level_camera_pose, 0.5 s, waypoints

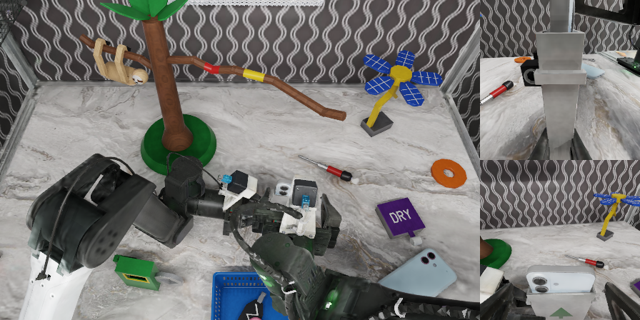R 100 547 302, 13 19 97, 99 0 -13, 92. L 66 656 329, 99 8 -12, -12 0 -99, 20. Camera 714, 1 82 57, 100 -1 0
R525637325513519597599500487092 L517664332599508488488500401020

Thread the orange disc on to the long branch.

R529620320513519597599500486093 L516665332599508489489500401050
